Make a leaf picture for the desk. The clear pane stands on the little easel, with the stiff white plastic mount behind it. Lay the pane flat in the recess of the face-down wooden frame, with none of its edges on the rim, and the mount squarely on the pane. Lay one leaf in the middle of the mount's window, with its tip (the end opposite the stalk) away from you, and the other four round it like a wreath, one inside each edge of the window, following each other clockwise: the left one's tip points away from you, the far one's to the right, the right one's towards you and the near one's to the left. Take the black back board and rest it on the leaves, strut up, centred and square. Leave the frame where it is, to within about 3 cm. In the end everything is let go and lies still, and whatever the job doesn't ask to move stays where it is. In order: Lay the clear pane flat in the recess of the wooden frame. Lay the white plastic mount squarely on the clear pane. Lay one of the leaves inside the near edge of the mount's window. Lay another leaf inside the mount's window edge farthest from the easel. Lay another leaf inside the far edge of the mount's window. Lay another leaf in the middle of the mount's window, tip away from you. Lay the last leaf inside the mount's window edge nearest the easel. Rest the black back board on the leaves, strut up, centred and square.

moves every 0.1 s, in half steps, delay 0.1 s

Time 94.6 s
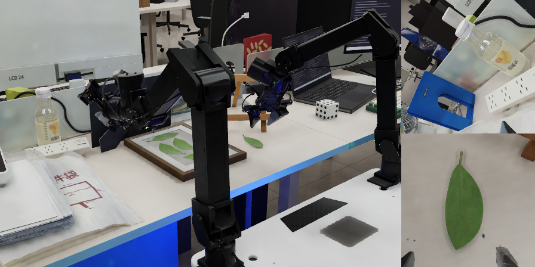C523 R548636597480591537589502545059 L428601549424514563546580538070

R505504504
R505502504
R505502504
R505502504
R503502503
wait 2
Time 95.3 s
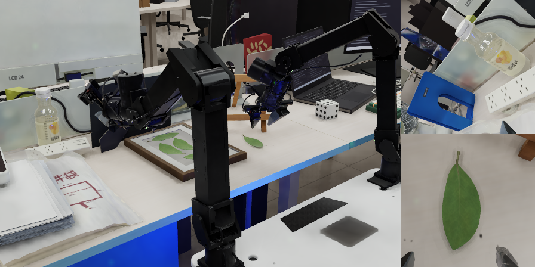C523 R548636598480591537590501544059 L428601549424514563546580538070

hold
hold
R492526515
R486552528501502498500
R481566537500504500500
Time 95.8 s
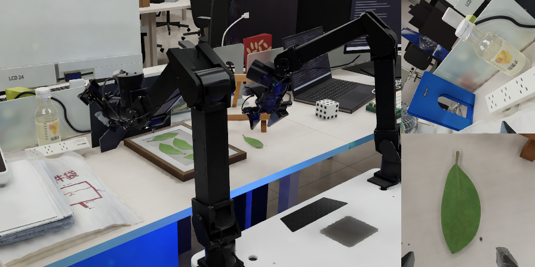C523 R548641600482591537590499544059 L428601549424514563546580538070

R483540525
R484538518
R484550515
R489544509
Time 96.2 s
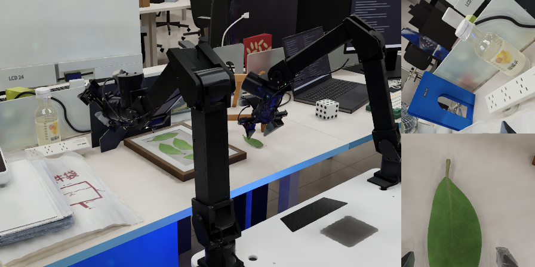C523 R546650604483591538591499542059 L428601549424514563546580538070

R492524503
R496514499500498503490
R501512496497498500489
R501512493496498499494
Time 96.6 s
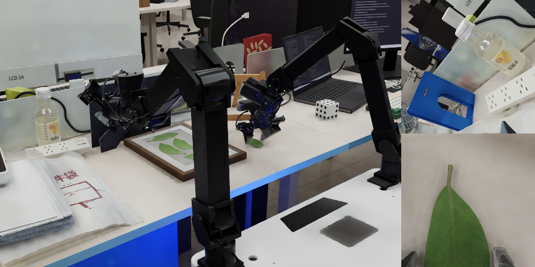C523 R544653606481589541591500542050 L428601549424514563546580538070

R502512491
R502512491
R502512491493500499500
R504512493496500499488
R502510491496498499488
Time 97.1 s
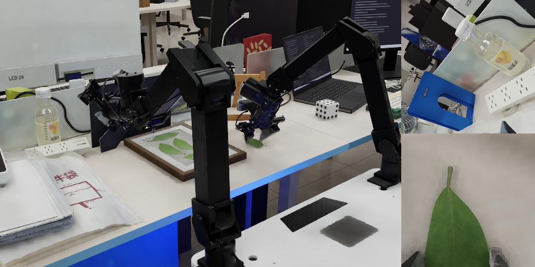C523 R544653606481589541591500542045 L428601549424514563546580538070

R502510491496498499493
R502510491494498498495
R502510491494500498495
R502510491496500499495
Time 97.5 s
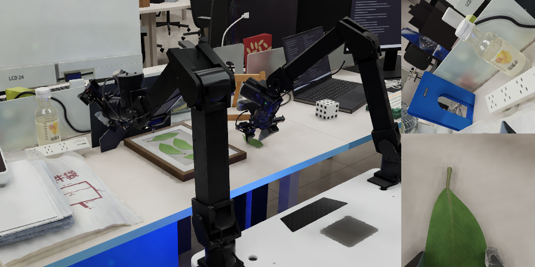C523 R544653606481589541591500542043 L428601549424514563546580538070

R504510493496498499505
R505510494
R501480490
R496452489
